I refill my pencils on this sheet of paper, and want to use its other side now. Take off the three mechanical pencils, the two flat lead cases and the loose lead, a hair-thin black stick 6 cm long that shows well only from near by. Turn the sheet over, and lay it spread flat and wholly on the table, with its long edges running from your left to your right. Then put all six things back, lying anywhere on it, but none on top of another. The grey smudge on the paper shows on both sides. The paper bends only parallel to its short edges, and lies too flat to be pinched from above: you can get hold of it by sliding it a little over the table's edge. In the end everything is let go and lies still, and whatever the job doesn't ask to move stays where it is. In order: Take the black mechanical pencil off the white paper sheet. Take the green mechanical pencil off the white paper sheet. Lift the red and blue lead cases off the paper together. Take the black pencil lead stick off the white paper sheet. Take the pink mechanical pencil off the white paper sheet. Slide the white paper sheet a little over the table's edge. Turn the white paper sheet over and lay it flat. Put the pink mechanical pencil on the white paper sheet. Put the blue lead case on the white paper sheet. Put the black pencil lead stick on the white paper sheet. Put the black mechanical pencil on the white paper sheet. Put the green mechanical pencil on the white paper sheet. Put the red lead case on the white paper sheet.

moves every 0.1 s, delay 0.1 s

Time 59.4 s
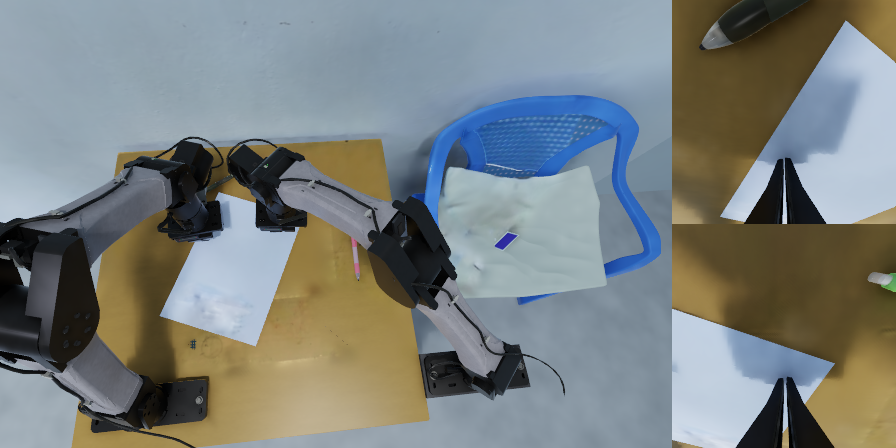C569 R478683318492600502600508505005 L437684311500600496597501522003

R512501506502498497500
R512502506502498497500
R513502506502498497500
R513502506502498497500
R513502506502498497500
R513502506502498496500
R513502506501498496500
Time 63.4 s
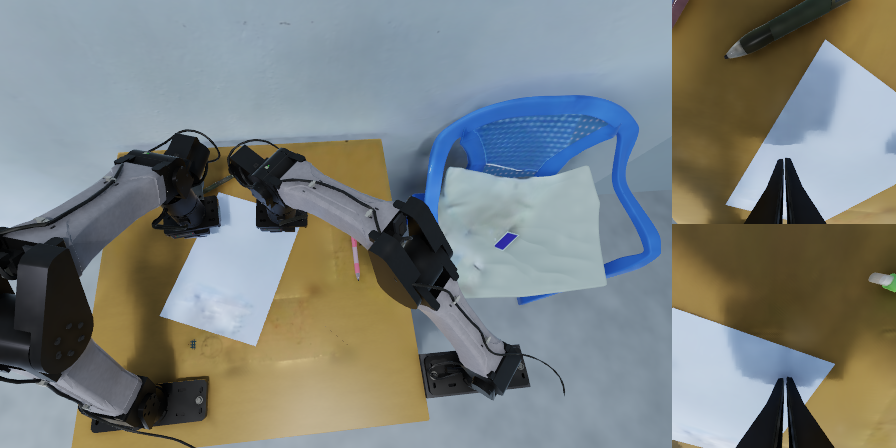C569 R478683318492600502600508505005 L437679312500600498597501522003

R512502506502499496500 L500503501
R512502506501498496500 L500503501
R513502506501499496500 L500503501
R513502506501499496500 L500503500
R512502506502499496500 L500504501
R512502506502499496500 L500504500
R512502507502499496500 L500504500
R512502506501499496500 L500504500
R512502506501499496500 L500505500
R512502506501498496500 L500505500
R511502507502499497500 L500505499
R511502507502499497500 L500504499
R512502507502499496500 L500504499
R513502506501499496500 L500503499
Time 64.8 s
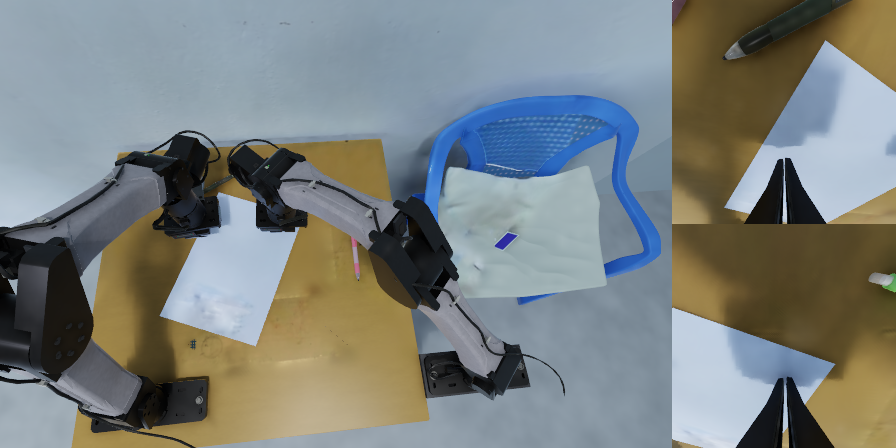C569 R478683318492600502600508505005 L437680312500600499597500522003

R513502506501499496500 L500503499
R512502506501499496500 L500503499
R512502506501499496500 L500503499
R512502507502499497500 L500505504499493499500
R512502507502499497500 L499506510499486499500
R512502506501499496500 L499507513499482499500
R513502506501499496500 L500503517501481499500
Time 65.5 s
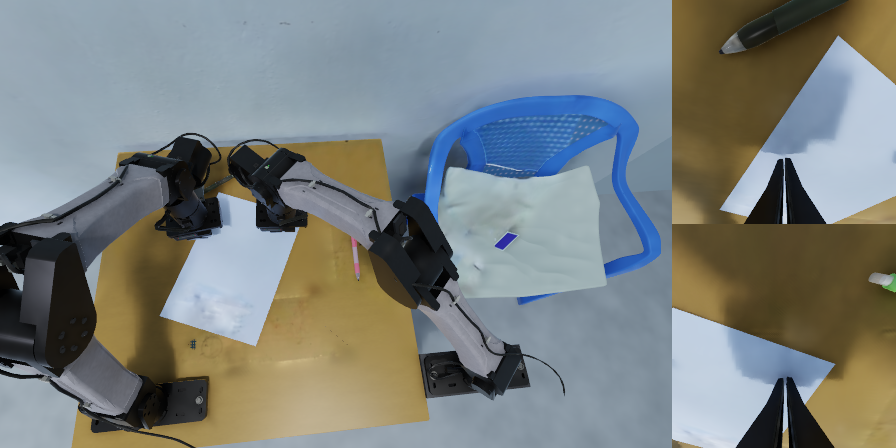C569 R478683318492600502600508505005 L437683312499600495596502529003

R513502506501499496500 L500500517503486499500
R512502506502499496500 L500499514503490499500
R512502506502498496500 L500500512503494499500
R512502507502499496500 L500501511502496499500
R512502506501499496500 L500502511502497499500
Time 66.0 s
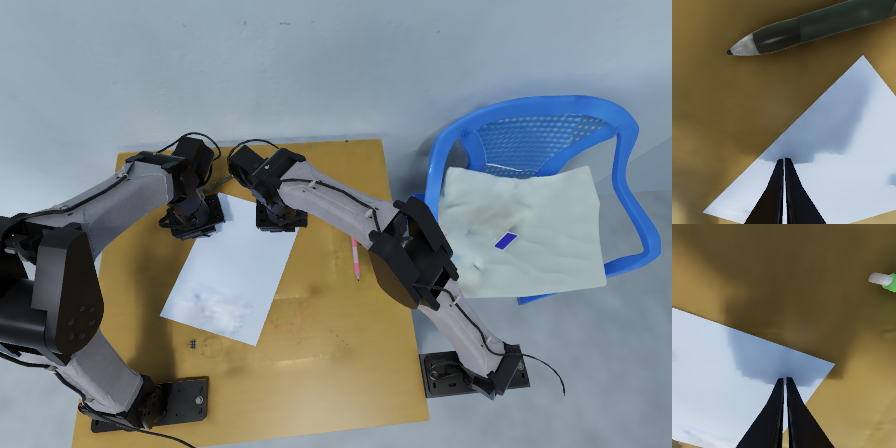C569 R478683318492600502600508505005 L437684313499600496592502539003

R512502506501499496500 L500503511502497499500
R512502506502499496500 L500504510502497499500
R512502507502499497500 L500504510502497499500
R512502507502499497500 L500505509502498499500
R512502506501499496500 L500505509502498499500
R513502506501499496500 L500505509502498499500
R513502506501498496500 L500505509502498499500
R512502506501499496500 L500505509502498499500
R512502506502499496500 L500505509502498499500
R511502507502499497500 L500505509502498499500
R512502507502499497500 L500505509502498499500
R512502506501499496500 L500505509502498499500
R513502506501499496500 L500505509502498499500
R513502506501499496500 L500503507502498499500
R512502506501499496500 L500501505502498499500
R512502506502499496500 L500501504502498499500
R511502507502499497500 L500501505502498499500
R512502507502499497500 L500501505
R512502506501499496500 L500501505
R513502506501499496500 L500501505
R513502506501499496500 L500501505
R512502506501499496500 L500501505
R512502506502499496500 L500501505
R512502507502499497500 L500500505
R512502507502499497500 L500499505
R512502506501499496500 L500499505
R513502506501499496500 L500499505
R513502506501499496500 L500499505
R512502506501499496500 L500499505
R512502506502499496500 L500499505
R512502507502499497500 L500499505
R512502507502499497500 L500499505
R512502506501499496500 L500500504
R513502506501499496500 L500498505
R513502506501499496500 L500497505
R512502506502499496500 L500497505
R512502506502499496500 L500497505
R512502506501499496500 L500497505
R512502506501499496500 L500497505
R512502506501499496500 L500497505
R512502507502499497500 L500498505
R512502507502499497500 L500497505
R512502506502499496500 L500497505
R513502506501499496500 L500498505
R513502506501499496500 L500497505
R513502506501499496500 L500495505
R512502506501499496500 L500495505
R512502506502499496500 L500496505
R512502507502499497500 L500496505
R512502507502499497500 L500496505
R512502506501499496500 L500496505
R513502506501499496500 L500496505
R513502506501499496500 L500496505
R512502506501499496500 L500495505
R512502506502499496500 L500495505
R512502507502499497500 L500494505
R512502507502499497500 L500494505
R512502506501499496500 L500494505
R513502506501499496500 L500494505
R513502506501499496500 L500494506
R512502506501499496500 L500494506502498499500
R512502506502499496500 L500494506502498499500
R512502507502499497500 L500494506502498499500
R512502507502499497500 L500494506502498499500
R512502506501499496500 L500494506502498499500
R513502506501499496500 L498489503502498499500
R513502506501499496500 L495485500
R512502506502499496500 L495485500
R512502506502499496500 L496485500
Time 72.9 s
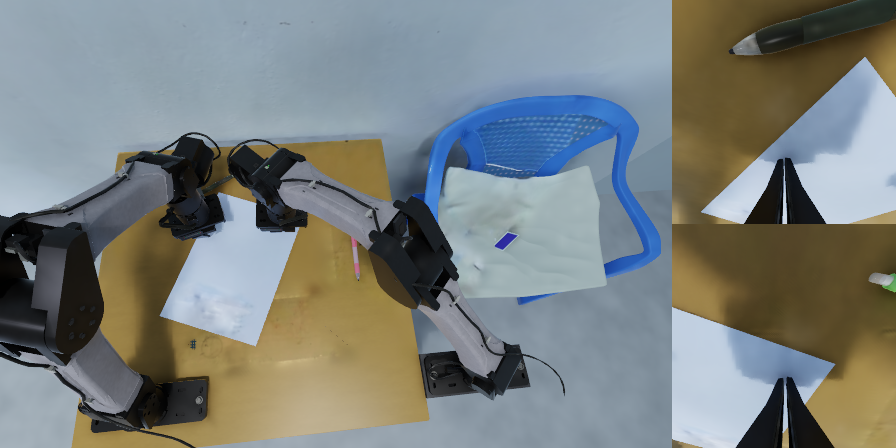C569 R478683318492600502600508505005 L437684314500600496592502540003

R512502506501499496500 L496486500
R512502506501499496500 L497486499
R512502506501499496500 L497486499
R512502507502499497500 L497486499
R511502507502499497500 L498487499
R512502506502499496500 L500489498
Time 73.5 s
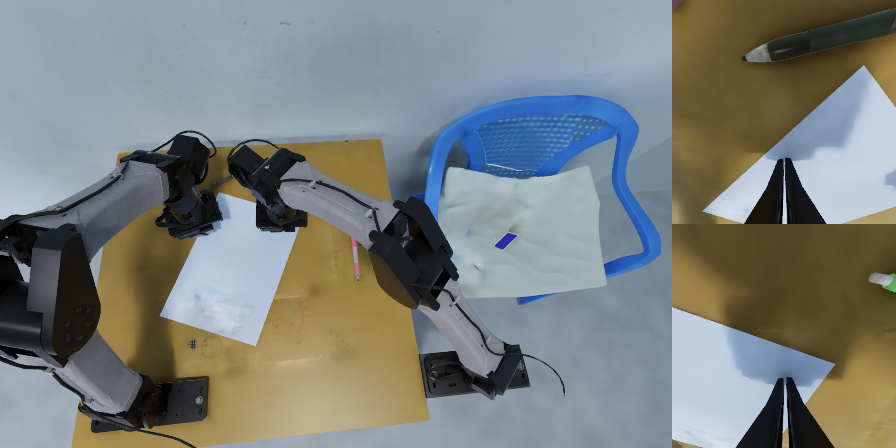C569 R478683318492600502600508505005 L436682314500600498591500541003

R513502506501499496500 L500494496
R513502506501499496500 L500498496
R513502506501499496500 L500499497
R512502506501499496500
R512502506501499496500
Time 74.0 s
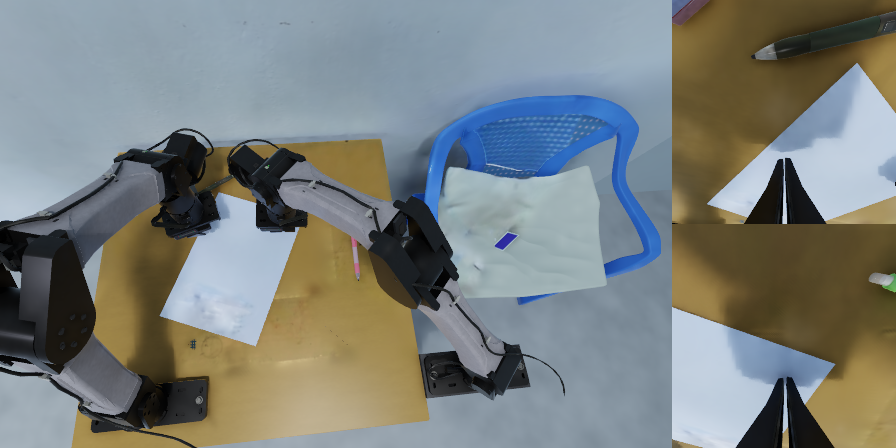C569 R478683318492600502600508505005 L436681313500600497591501541003

R512502507502499497500
R512502507502499497500 L501499502
R512502506502499496500 L501499502
R513502506501499496500 L501499502
R513502506501499496500 L501499502
R513502506501499496500 L501499502
R512502506501499496500 L501499502
R512502506501499496500 L501499502
R512502507502499497500
R512502507502499497500 L501502501
R512502506501499496500 L500506500
R513502506501499496500 L500508500
R513502506501499496500 L500510500
R512502506502499496500 L500511500
R512502506502499496500 L500513500
R512502506502499496500 L500514500
R512502506501499496500 L500515500
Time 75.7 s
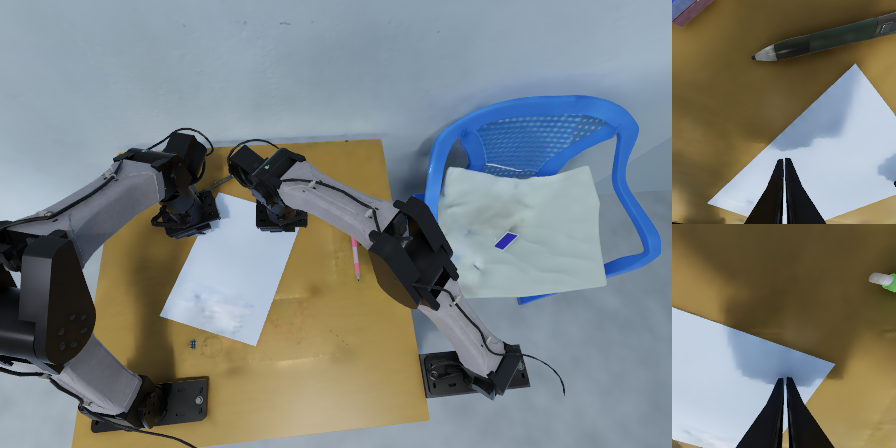C569 R478683318492600502600508505005 L436680314500600498591501541003

R512502506501499496500 L500515499
R512502506501499496500 L500516498
R512502507502499497500 L500516497
R512502507502499497500 L500516497
R512502506502499496500 L500515497
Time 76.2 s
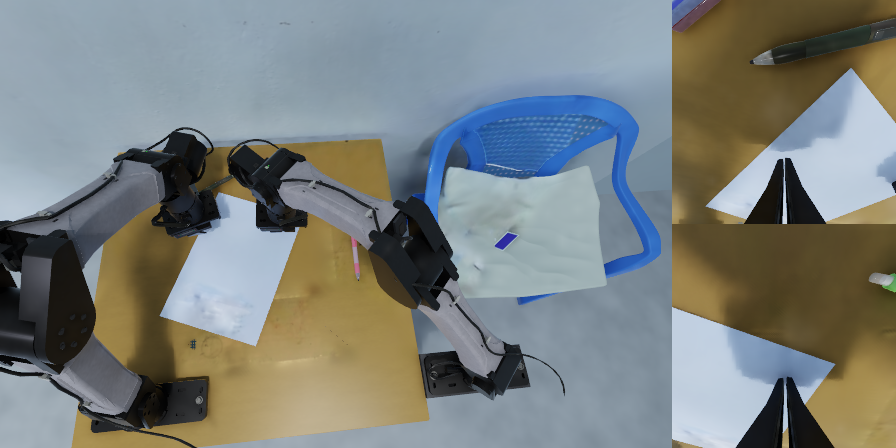C569 R478683318492600502600508505005 L436681314500600499591500541003

R513502506501499496500 L500515497
R513502506501499496500 L500513497
R513502506501499496500 L500511498
R512502506501499496500 L500509499
R512502506501499496500 L500506499
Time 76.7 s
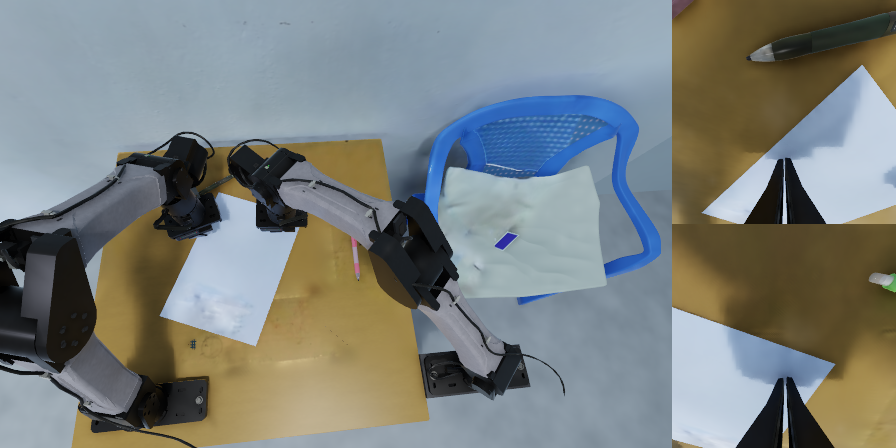C569 R478683318492600502600508505005 L436684314500600499591500541003

R512502507502499497500 L500503499
R512502507502499497500
R512502506502499496500
R508502495500501496500
R503503485500503496500
R502504472497507493500
R502505462495510491500
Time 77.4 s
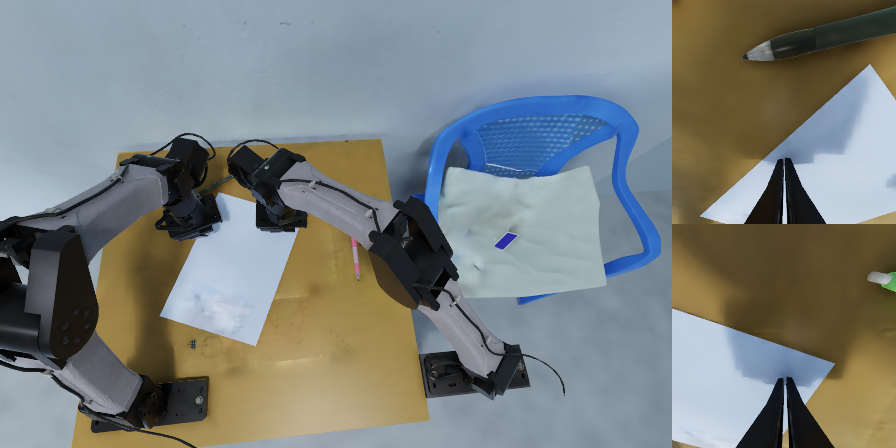C569 R477683317492600504600508502005 L436684314500600498591500541003

R502505462494509491500
R503506458493508492500
R508507462494508492500
R512508467494509493500
R513509470494508493500
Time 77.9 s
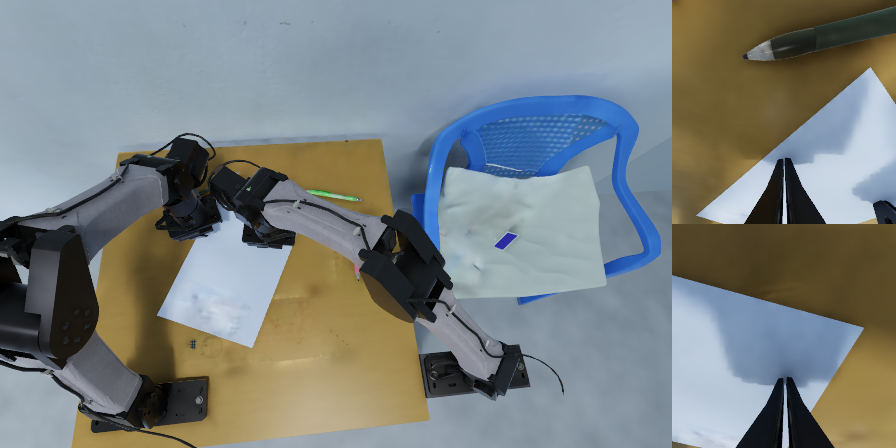C569 R473683308494600505599507491005 L436684314500600498591501541003

R513509469494506493500
R512510470494504492500
R512509470494503493500
R512509470494503492500
R511510469493503493500
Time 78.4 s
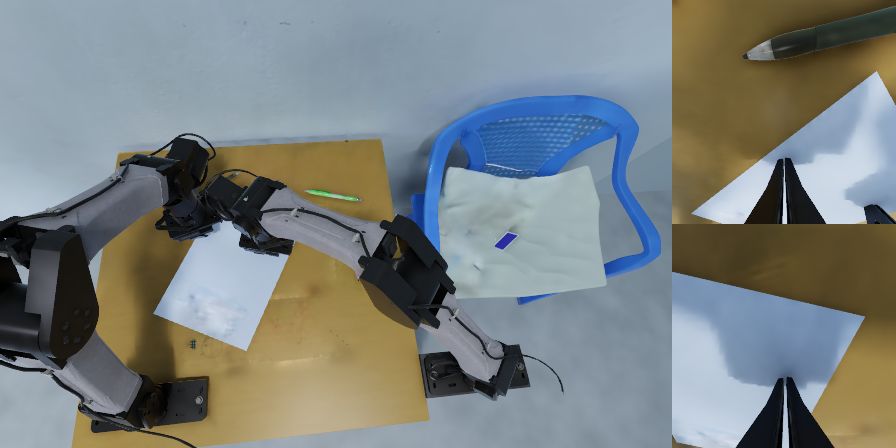C569 R472683305494600506598507484005 L436684314500600498591501541003

R511510470493502493500
R512510471493501493500
R513512473493499493500
R513512476493499493500
R514511477493498493500
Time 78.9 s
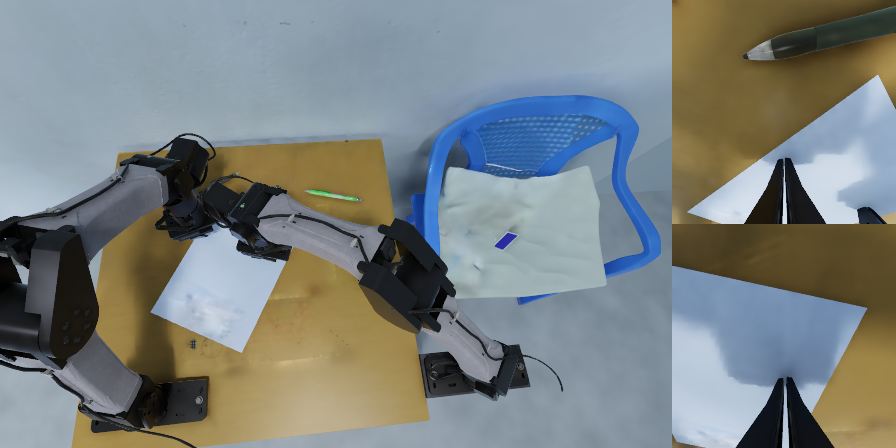C569 R471683303494600506598507481005 L436684314500600498591501541003

R500500500500500500500
hold
R500499499
R501499499
R501499499
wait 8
R503501486496503496500
R506505473492505493500
R505507459492508493500
R507510449493510493500
R511512454494509493500
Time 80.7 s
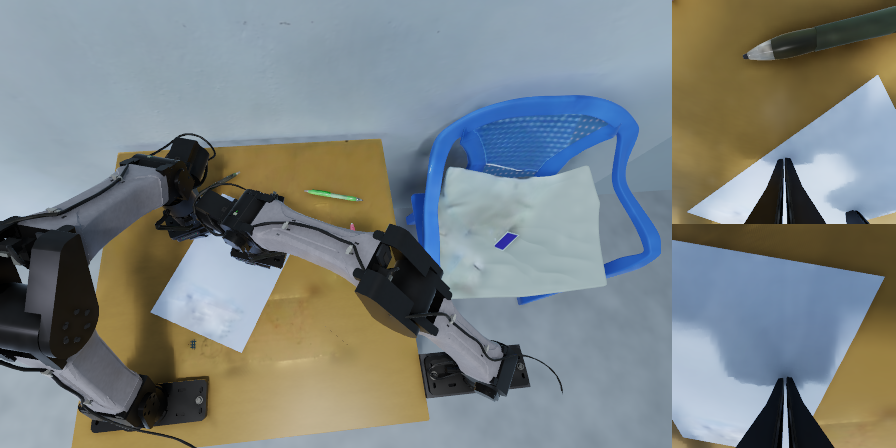C569 R468683297494600505597507475005 L436684314500600498591501541003

R504513452494510493500
R495513451493510493500
R496514458493509492500
R492516462494509495500
R494518469495510497500
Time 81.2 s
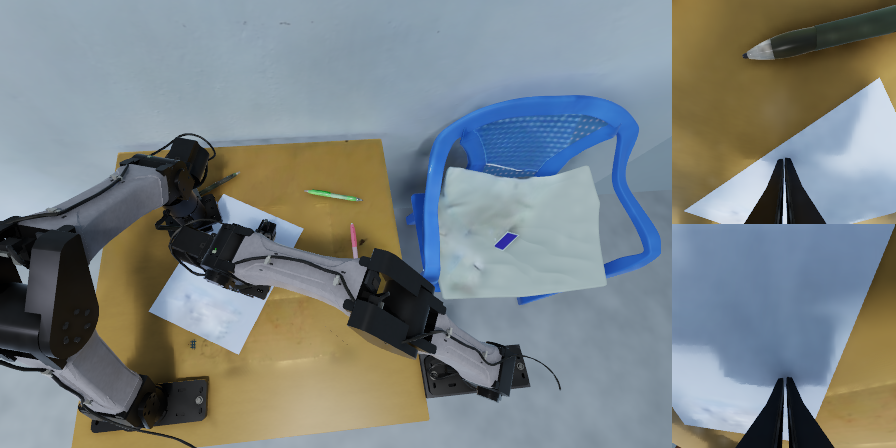C569 R461683284493600504594508466005 L436684314500600498591501541003

R492519472496510498500
R493520474496506498500
R491521476497504500500
R492522479497504501500
R490522480497504502500
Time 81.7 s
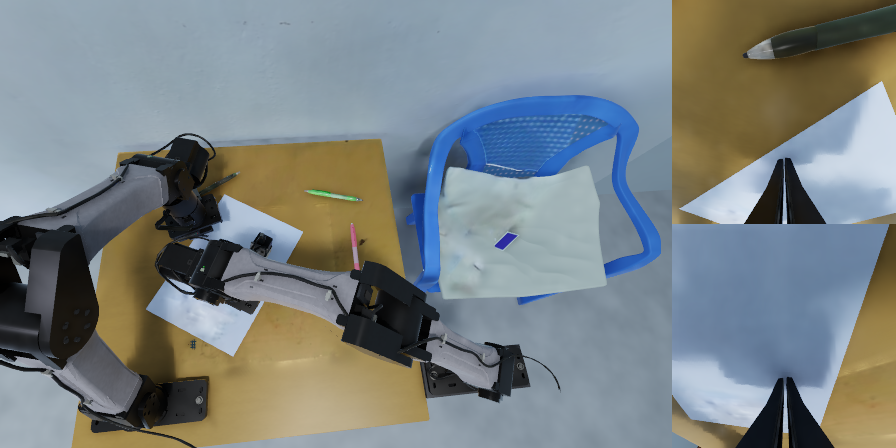C569 R458683279490599505589511455005 L436684313500600498591501541003

R489523480497503502500
R488522480497502503500
R487522479497501503500
R487521480497500503500
R488521481497500503500
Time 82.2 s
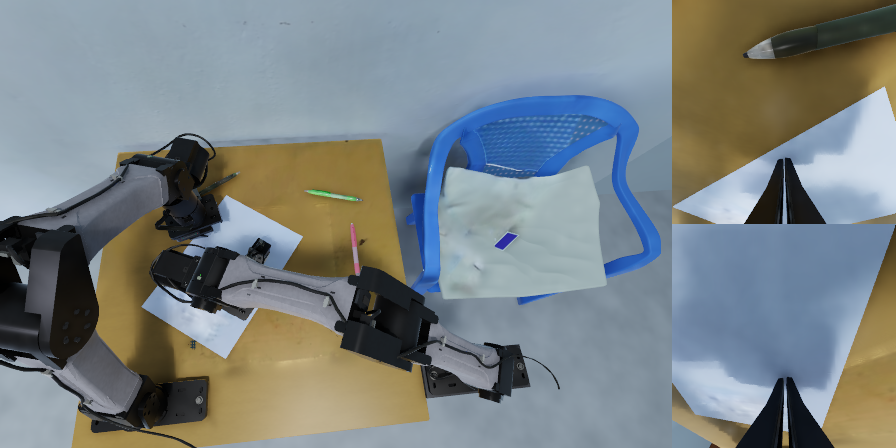C569 R455683277487599507586514452005 L436684313500600498591501541003

R489521482497500503500
R492521484497499502500
R495522486497499501500
R496522486497498500500
R496522486497498500500
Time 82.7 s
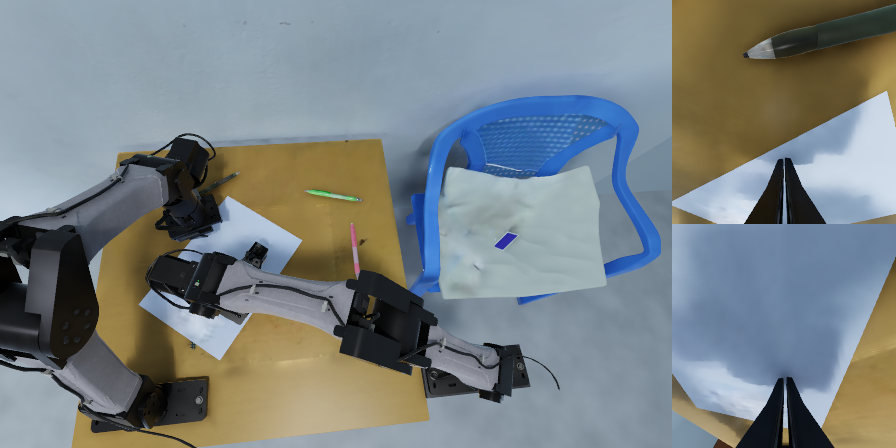C569 R453683276485599507585517450005 L436684313500600498591501541003

R500500500500500500500
hold
R500500499
R500499499
R501498499
R501497499
R501497499
R501498499
R501498499
R501497499
R501498499
R501498499
R501497499
R501497499
R501498499
R501493499
R501488499
R509473502 L500495500
R517459506 L500490500
R537448523503497498500 L503479495500502500511
R555437538506494497500 L505469490500504500511
R569440553509490497500 L509468482501516500523
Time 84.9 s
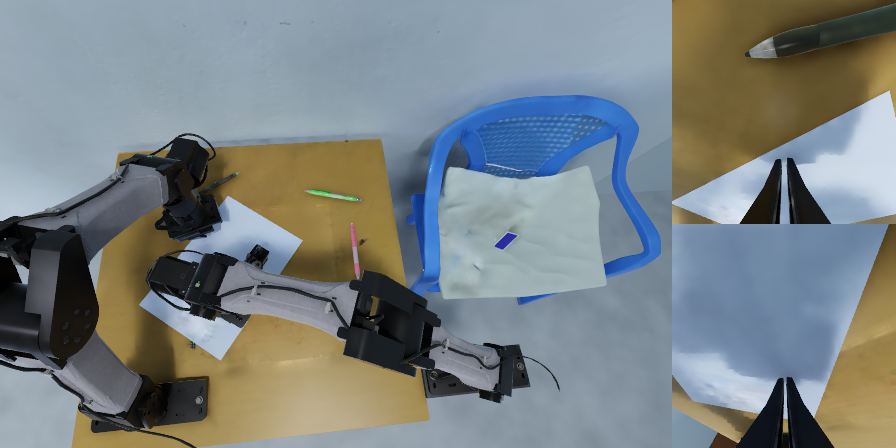C569 R458679275486599503587514452005 L435684312500600496591502541013

R575449564511487496500 L514468477502527499517
R576464565512483494506 L517473471503537498526
R573472564513481493506 L517480466501542499518
R572474563514479493505 L516485465501544499526
R571471565515479494500 L517486468502545499517
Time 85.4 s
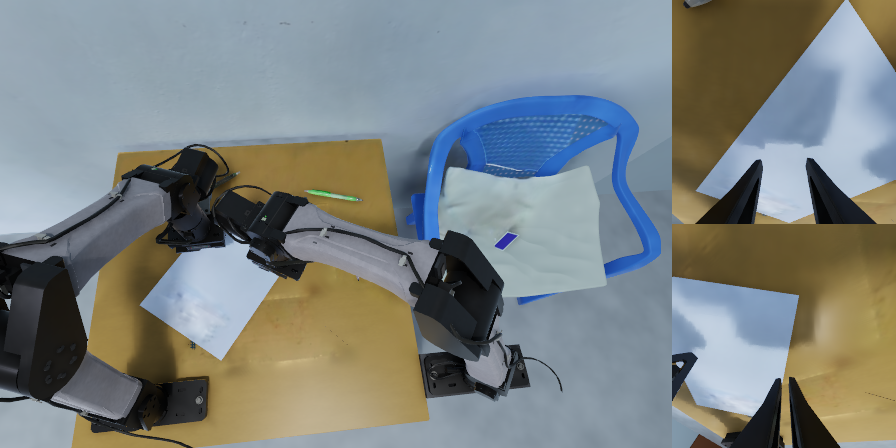C569 R487671299492600504594509466011 L442680300499600495600501500059

R570468567517478495500 L517486472503545498524
R570468567517478494500 L516488477504544497516
R571469566518478493506 L512493486504532497517
R572470565517478493506 L509498493505521497510
R574471564517478492505 L506500501506512497505
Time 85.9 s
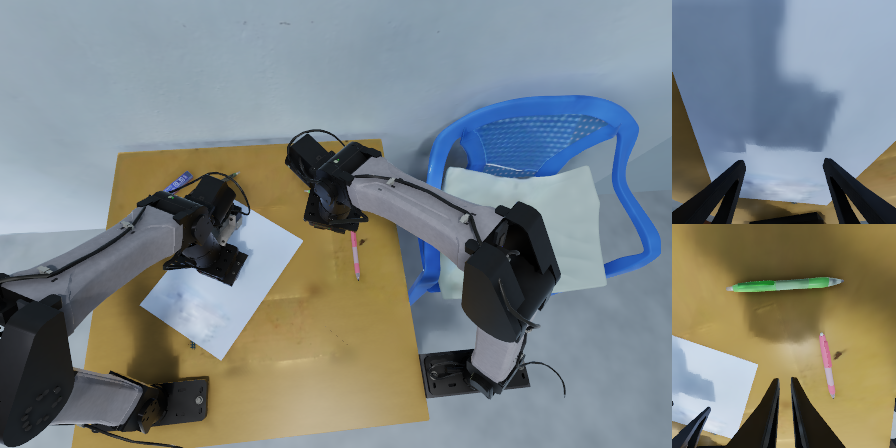C569 R511668321493599511599508486017 L445682290497600492592500462087

R574470564517478491500 L506500505506507497500
R562471552516480492500 L506499508506505497500
R550471541515482492500 L505500508506504497500
R531472526513487493500 L504501506505504498500
R520472517512491495500 L504502504504504498500
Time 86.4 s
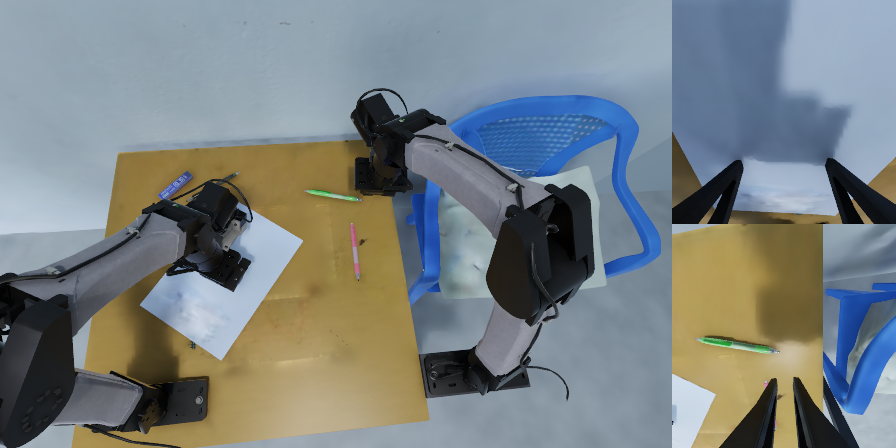C569 R528667335494599516600505502019 L446684291498600495592500460088

R515473512511494496500 L504501504503504498500
R514473512510497496500 L503503503503504498500
R514473510510498496500 L503502503503504498500
R514473510510499496500 L503502503503503498500
R512475509509500497500 L503502503503503498500
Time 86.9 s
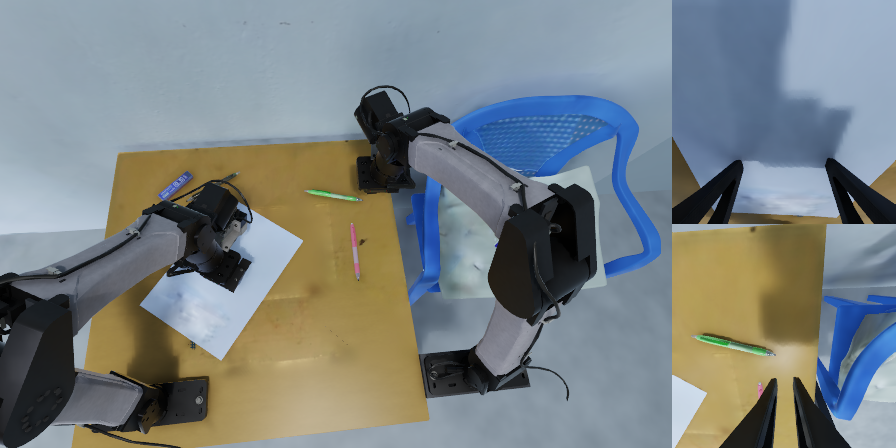C569 R529665336495598519600503508019 L446684291498600495591500459088

R510481507507500498500 L503502503503503498500
R508491505504501498500 L503502503503503498500
R505499503 L503502502503503498500
R502502501 L503502503503503498500
R499502500 L503502502503503498500
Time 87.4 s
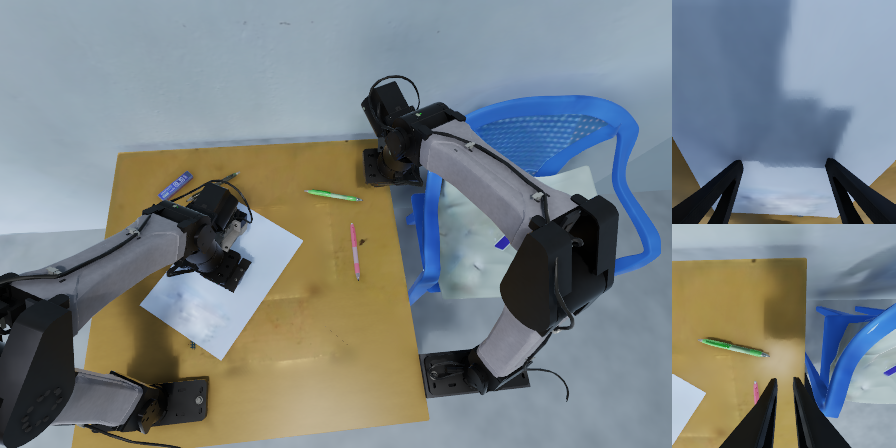C569 R531660338497597525600501508019 L446684291498600495591500459088

R499502500 L503502502503503498500
R499502500 L503502503503503498500
R499502500 L503502502503503498500
R499502500 L503502503503503498500
R499502500 L503502502503503499500
R499502500 L503502502503503499500
R499502500 L503502502503503498500
R499502499 L503502503503503498500
R499502499 L503502502503503498500
R499502499 L503502502503503499500
R499502499 L503502502503503499500
R499502499 L503502502502503498500
R499502499 L503502502502503498500
R500502499 L503502502503503499500
L503502502503503499500
L503502502502503498500
R499502499 L503502502502503498500
L505503506502502497500
L507503510501500496500
L512503518501507496500
L518503524501514496500
L524502531503520495500
L528501537506525494500
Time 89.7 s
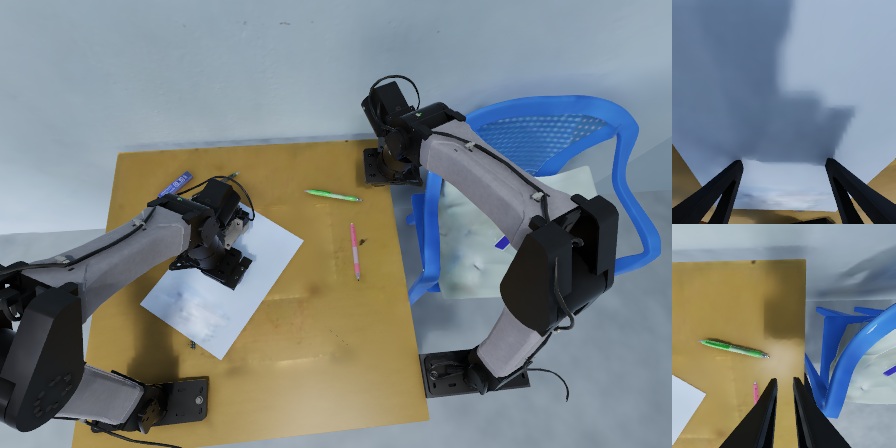C569 R531660339497597526600501508019 L446684292496599489590499456088

L533500541507528493500
L536501542508530492500
L536500539508529491500
L534500534507526491500
L531500529506523491500
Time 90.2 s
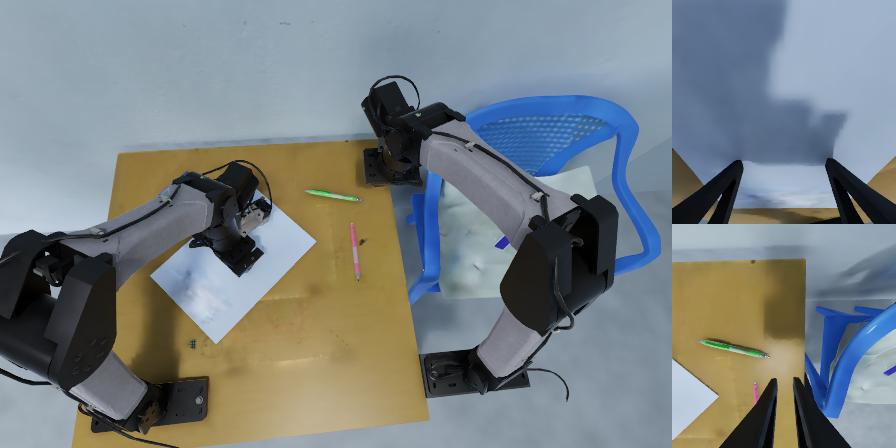C569 R531660339497597526600501508019 L452684301494599491575499434088

L527501523505518491500
L525502519504516492500
L524503517503514492500
L525504517503514492500
L526505516503514492500
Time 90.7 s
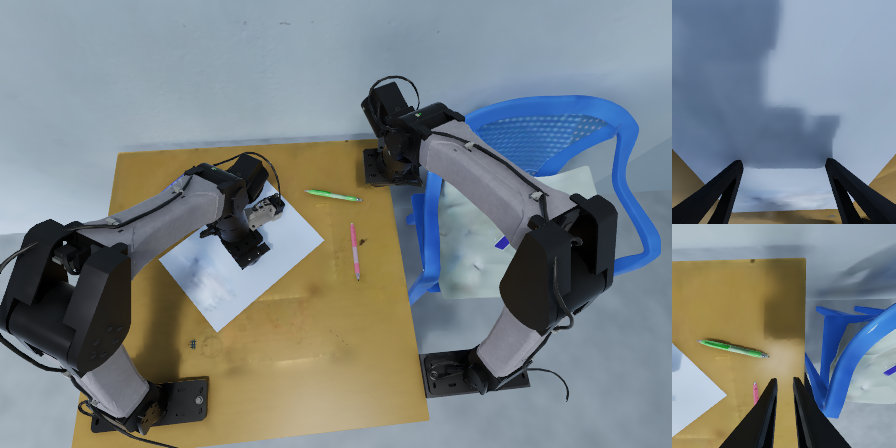C569 R531660338498597525600501508019 L456684305494600493566498425088

L526505516503515492500
L527505515503515492500
L525505513503512492500
L522506511503510492500
L521506510502508492500
